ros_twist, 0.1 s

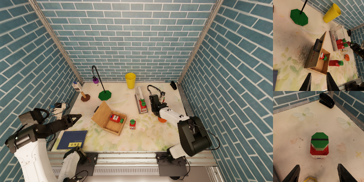R 393 -277 111, 70 -42 -58, -51 -86 1, 68. L 186 284 270, 70 -42 -57, -1 -81 58, 26. Camera -58 -60 801, 64 -1 -77, -1 -100 1

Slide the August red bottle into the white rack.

right_twist: {linear: {x: 0.015, y: -0.014, z: -0.015}, angular: {x: 0.01, y: 0.00, z: -0.03}}
right_gripper: {position: 0.068}
left_twist: {linear: {x: 0.000, y: 0.000, z: 0.000}, angular: {x: 0.00, y: 0.00, z: 0.00}}
left_gripper: {position: 0.026}
